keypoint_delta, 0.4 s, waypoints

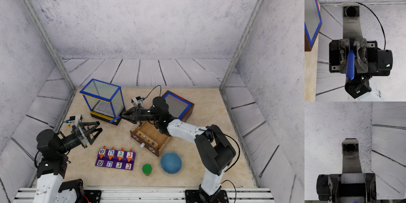R -141 605 432, -100 -1 -4, -1 100 -3, 8. L -236 595 363, 81 2 59, 2 -100 0, 50. Camera 879, 0 76 65, 100 0 0

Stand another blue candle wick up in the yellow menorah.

R499499502499506502499495502 L526503522500505502500496501
